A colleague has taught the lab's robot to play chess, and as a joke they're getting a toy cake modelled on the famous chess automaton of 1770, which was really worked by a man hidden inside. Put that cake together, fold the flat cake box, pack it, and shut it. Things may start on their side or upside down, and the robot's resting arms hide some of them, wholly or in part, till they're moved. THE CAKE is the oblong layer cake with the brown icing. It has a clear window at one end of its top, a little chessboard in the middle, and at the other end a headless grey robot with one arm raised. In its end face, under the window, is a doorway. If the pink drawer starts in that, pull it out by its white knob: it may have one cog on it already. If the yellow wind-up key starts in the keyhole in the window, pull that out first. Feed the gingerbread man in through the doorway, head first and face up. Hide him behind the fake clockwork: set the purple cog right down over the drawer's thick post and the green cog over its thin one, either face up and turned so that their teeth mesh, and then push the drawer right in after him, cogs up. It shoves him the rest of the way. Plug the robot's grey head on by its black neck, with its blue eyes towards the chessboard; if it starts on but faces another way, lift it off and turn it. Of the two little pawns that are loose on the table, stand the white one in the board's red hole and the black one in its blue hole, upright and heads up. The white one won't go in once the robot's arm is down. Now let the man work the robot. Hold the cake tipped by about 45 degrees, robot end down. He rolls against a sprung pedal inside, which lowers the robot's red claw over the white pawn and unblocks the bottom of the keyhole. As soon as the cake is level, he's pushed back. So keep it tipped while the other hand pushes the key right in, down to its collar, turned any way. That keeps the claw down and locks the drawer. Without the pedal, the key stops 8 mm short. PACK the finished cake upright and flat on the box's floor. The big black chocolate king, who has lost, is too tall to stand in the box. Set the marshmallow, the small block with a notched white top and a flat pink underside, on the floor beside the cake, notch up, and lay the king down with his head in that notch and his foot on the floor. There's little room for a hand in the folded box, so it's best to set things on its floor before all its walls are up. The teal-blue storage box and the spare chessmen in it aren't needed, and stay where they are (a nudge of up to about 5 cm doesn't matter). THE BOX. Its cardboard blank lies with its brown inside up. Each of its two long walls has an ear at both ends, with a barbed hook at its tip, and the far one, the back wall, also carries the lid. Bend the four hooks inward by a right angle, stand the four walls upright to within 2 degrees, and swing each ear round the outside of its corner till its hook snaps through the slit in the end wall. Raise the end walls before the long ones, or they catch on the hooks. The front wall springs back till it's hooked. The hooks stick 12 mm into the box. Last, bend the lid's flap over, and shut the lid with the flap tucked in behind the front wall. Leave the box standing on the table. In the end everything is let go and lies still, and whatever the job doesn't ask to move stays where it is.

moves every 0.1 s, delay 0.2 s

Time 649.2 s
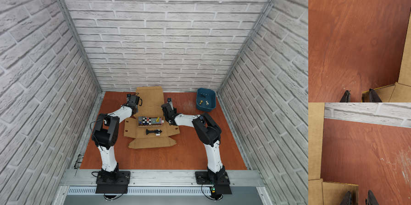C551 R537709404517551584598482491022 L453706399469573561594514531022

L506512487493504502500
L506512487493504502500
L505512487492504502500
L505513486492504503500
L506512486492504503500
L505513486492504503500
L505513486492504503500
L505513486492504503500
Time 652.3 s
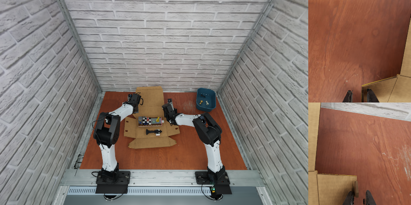C551 R538713403515557581598481495016 L453707397467579552594521527016

R490483504501499506495 L506502499498498502495
R489482505502501505500 L505501501499496503495
R488480506504502504495 L502499501500496502495
R489482507504503502495 L500498501500497501500
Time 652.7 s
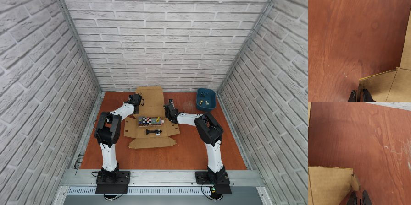C551 R540715402512563577599483498008 L454708395466580549594525525006

R490483506504503502500 L501498501501495503500
R490485506504502503500 L501498501500491507500
R491488506504505499500 L501498501500489510500
R492489506505509495500 L501498501500488511508
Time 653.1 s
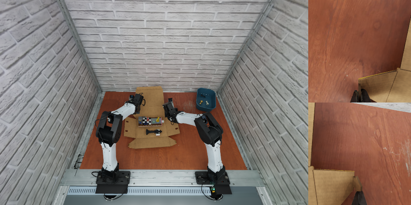C551 R539713402514563576598482497000 L454709395462579547592528528003

R491490506505511492500 L501498500501487511500
R493495504504513490500 L501498500501487511500
R498501501502514488500 L501498499501487511500
R501503499501515486500 L500498498501487511500
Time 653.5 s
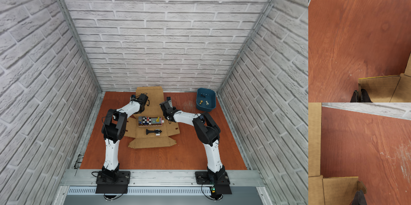C551 R537710404522559578597477490000 L455709396447574542584539537003

R502503497501511490500 L500497497501490507500
R503502496501508493500 L499497497501493504500
R503501496501505497500 L499497497502496501500
R500500499501503499500 L500497498502496501500
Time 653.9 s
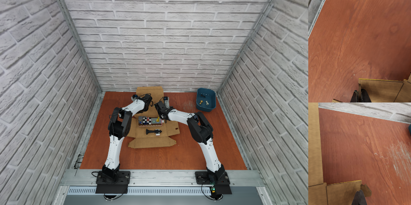C551 R536710404537555575592467479000 L455709396436568536576548544003

R497501501 L500498498502497500500
R496500501 L499498499502497500500
R496500502 L499498499502497500500
R496500502 L499498499502497500500
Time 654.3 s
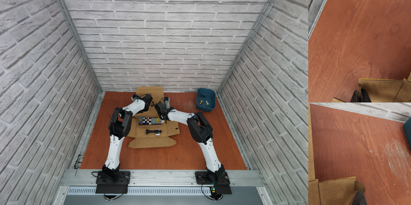C551 R537710403540554574590464477000 L455709396436568536575548545003

R495500502 L499498499502497500500
R495500502 L499498499502497500500
R495500502 L499498499502497500500
R495500502 L499498499502497500500
R495500502
R496501501
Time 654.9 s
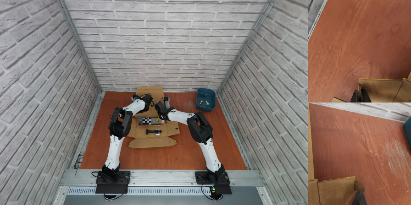C551 R537710403540554574590464477000 L455708396435568535575548546003

R497502499
R498502499
hold
hold
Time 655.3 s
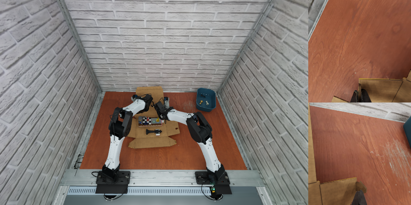C551 R537710404541554574591465476000 L455708396435567535574548547003

hold
hold
hold
hold
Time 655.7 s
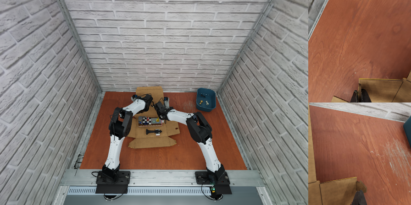C551 R537710404541554574590465476000 L455708396435567535574547547003

R499499500500500500522 L499500501500500501520
R500499500500500500522 L500500500500500501520
R500500500500500500514 L500500500499501501511
L499502499497502501500
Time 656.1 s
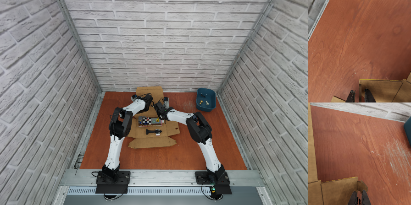C551 R536710404541554574591465476014 L455708396435567535574546549016

L500503498496503501500
L500503498496503501500
L500503498496503501500
L500503498496503501500
L500503498496503501500
L500503498496503501500
L500503498496503501500
L500503498497502501500
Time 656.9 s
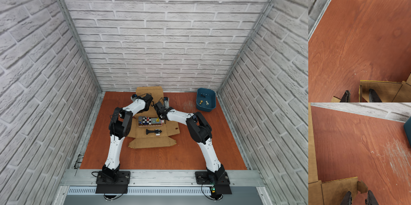C551 R536710404541554574591465476021 L455708396434567535573545551022

L500503498498502501500
L500503498
L500503498
L499503498
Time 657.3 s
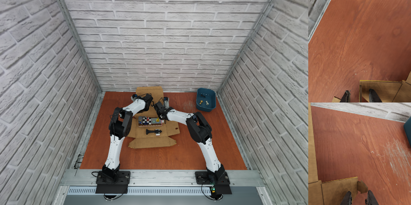C551 R536710404541554574591465476021 L455708396434567536574547548022

L499503497
L499503497
L499503497
L499503497
L499503497
L499502497
L499501498
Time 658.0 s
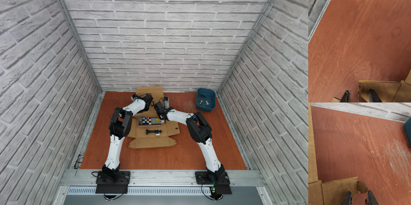C551 R536710404541554574591465476021 L455708396435567536574547548022

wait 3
L505494497
L505494497
L505494498
L504494499
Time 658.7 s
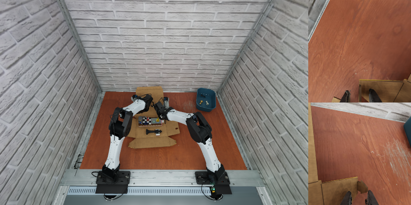C551 R536710404541554574591465476021 L455708396434567535574548547022

L503494500
L503494500
L503494500
L503494501
L503494501
L503494501
L503494501
L503494501
L503494501
L502495501
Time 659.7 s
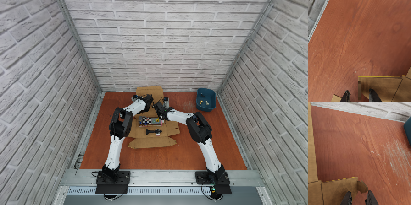C551 R536710404541554574590465476021 L456708395434567535574548547022

L501496500
L500497500
L500497501
L500497501
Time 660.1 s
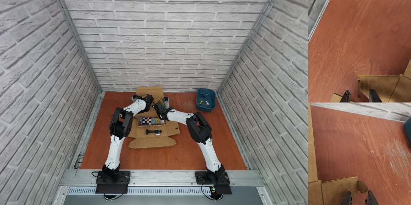C551 R536710404541554574590465476021 L456707395434567535574548547022

L500497501
L500497501
L500497501
L500497501
L500497501
L500497501
L500497501
L500497501
L500498500
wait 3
R502499500499495505500
R504499500498490511500
R505496500497486516500
R501480507500483522500
R497469514503482526500 L505493497
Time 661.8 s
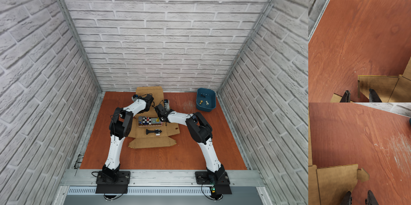C551 R538717400537558573592465482021 L456707395434567535574548547022

R492468514504481527500 L511488494
R488473513503479526500 L511484493500503496500
R487477510503478525500 L508483493500506493500
R487478509503478525500 L500485492499511489500
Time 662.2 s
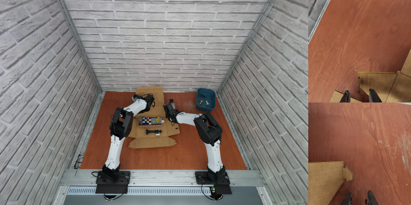C551 R542716401515566574598484494021 L458706395435567536574547547022

R488476509504478525500 L497490494498516485500
R486473510505478525500 L495495498497520482500
R487473509505478525500 L496497503498522481500
R486473508505477525500 L500498505498523480500
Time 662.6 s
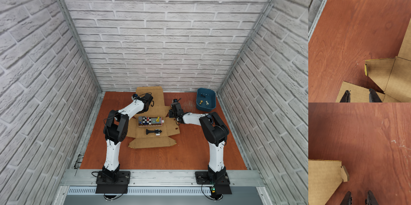C551 R543718401490569572599505509021 L458700390444573540582541540022

R486473507506477525500 L504498505499525480500
R486473505506482519500 L508500506500520485500
R485476505507485513500 L509500505500519486500
R486481505506489509500 L509500505500519486500
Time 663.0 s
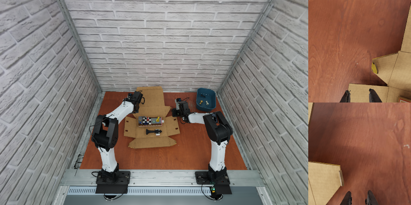C551 R543717403466564569594525523021 L453698389465582546593526525022

R487485505505491507500 L507500502500518486500
R490488507504493505500 L503497502500518486500
R491491508504494504500 L504495502501518485500
R492491510504495503500 L506496502501519485500
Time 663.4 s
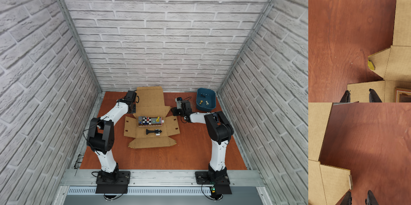C551 R541715404457560567590532530021 L453697389480586547598516512022

R493488511505496503500 L508498502501515488500
R493484511506496503500 L510500503502512492500
R494483510506496503500 L511500503502509495500
R495483509505496503500 L509500503503507496500
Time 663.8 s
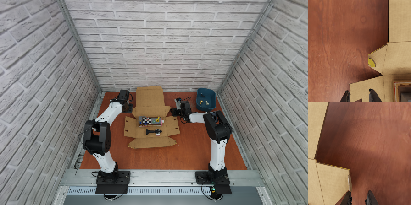C551 R540717404456561566590533530021 L451696388495588547600505502022

R495484509505496503500 L508500503503505496500
R495484509505496503500 L507499504503504497500
R495484509505496503500 L506498504503504497500
R495484508505496503500 L506498504503504497500
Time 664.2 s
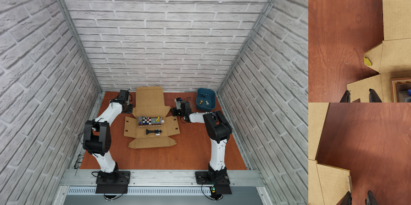C551 R540717404455560566589533530021 L452697388497588547600504499022

R495485508505496503500 L505498504503504497500
R495487507504497502500 L506498504503504497500
R496489505504497502500 L506498504503504497500
R497489505504497502500 L506498504503504497500
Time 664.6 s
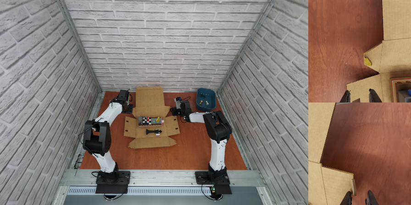C551 R539716405454559566589533532021 L452697388498588547600504498022

R497490505503498501500 L506498504503504497500
R497491504503498501500 L506498504503504497500
R498491504503498501500 L504499504503503497500
R499491505503498501500 L503499503502502498500
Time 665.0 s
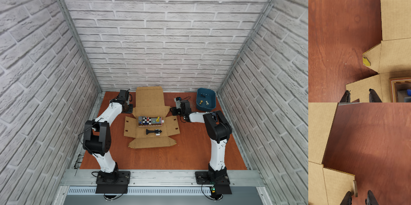C551 R539715405453558566588533533021 L453696388499588548600503497022

R499491505503498501500 L501499502
R498491505503498501500
R498491505503498501500
R498491505503498501500
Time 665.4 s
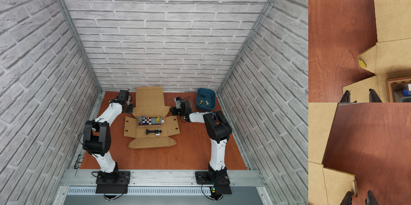C551 R539715405453558566588533533021 L454696389502587549600501495022

R498491505503498501500
R498491505503498501500
R498492504502498501500
R499495502
R500497501
hold
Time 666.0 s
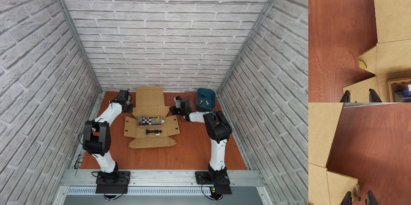C551 R538714406452557567588533535021 L454696389502587549600501495022

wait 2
R501499502500500501495
R500500503501500501495
R499500502500500500495
R499501501500500500495
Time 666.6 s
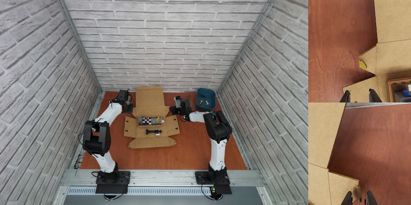C551 R538713406451556567587533535017 L454696389502587549600501495022

R499501501500500500495
R499502500500500500495
R499502500500500500495
R500502500500500500495
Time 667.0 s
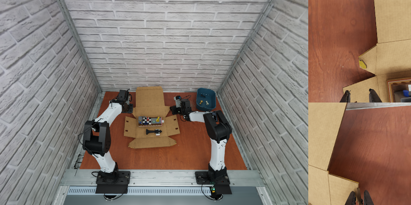C551 R538713407451556567587533535011 L454696389502587549600501495022

R499501500500500500495
hold
hold
hold
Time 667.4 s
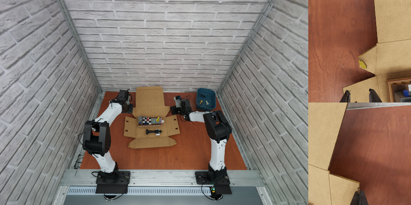C551 R538713407451556567587534536002 L454696389502587549600501495022

hold
R501502500500501500508
R501502500
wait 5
R500501500500505495500
R500501499500509490500
R502501500501513485500
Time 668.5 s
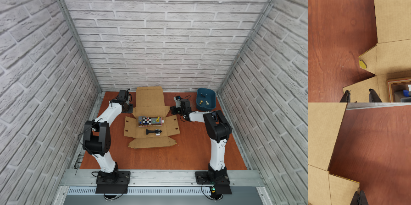C551 R538713407451556567587534536002 L454696389502587549600501495022

R503500499500515483500
R503499498500515482500
R504498497499516481500
R504497497499516481500
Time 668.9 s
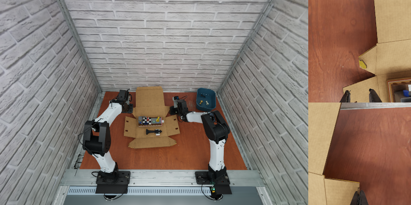C551 R537714408465559573594522526002 L454696389502587549600501495022

R504497497499516481500
R504499497500516482500
R504500497500516482500
R504499497500516482500
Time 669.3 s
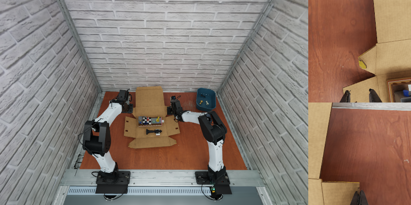C551 R537713407487563577599505512002 L454696389502587549600501495022

R504499497500516481500
R505499496499512486500
R506499495499508491500
R506498495499504495500
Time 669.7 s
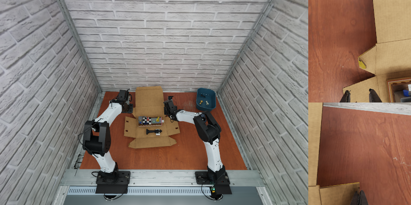C551 R536714408508562578599488499002 L454696389502587549600501495022

R506499495498503496500
R506499495498503497500
R506499495498503497500
R506499495498503497500
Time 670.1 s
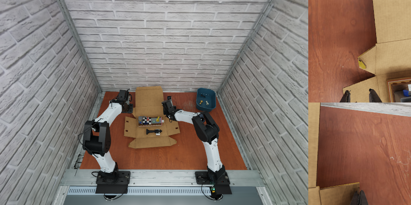C551 R536714408512562578599486496002 L454696389502587549600501495022

R506499495498503497500
R506499495498503497500
R505500496498503497500
R505500496498502497500
R505501497
R504501497
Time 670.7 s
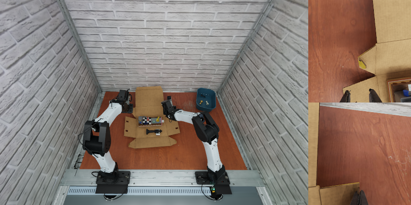C551 R536713408514562577599484495002 L454696389502587549600501495022

R504501498
R504501498
R504502498
R504502498
R504502498
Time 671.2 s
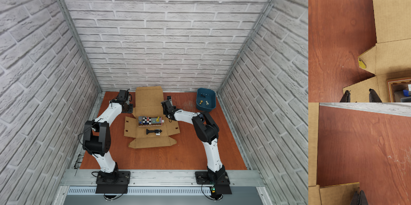C551 R537713407515562577598484494002 L454696389502587549600501495022

R504502498
R504501498
R504502498
R504502498
R504502498
R503502498
R503502497
R503501497499500499516
R503502498499500499516
R501501499500500500509
R498499500
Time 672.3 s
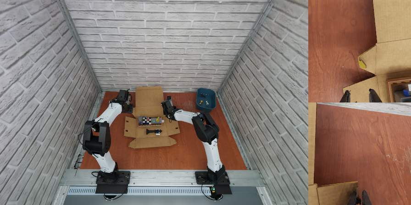C551 R537713407517563576598482493013 L454696389502587549600501495022

R497499501
R497499501
R496499501501499503500
R496499501501498503500
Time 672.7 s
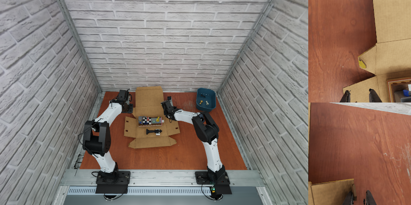C551 R538714406518563575598480493017 L454696389502587549600501495022

R496499501501498503500
R496498502501498503500
R495499502501498503500
R495498501501498503500
R495498501501498503500
R495498502501498503500
R495498502501498503500
R495498502502498503500
R495498502502498503500
R495498502502498503500
R495498502502498503500
R495498502502498503500
R495497503502498503500
R496497503502498503500
R495497503501498503500
R495497502501498503500
R495498501501498502500
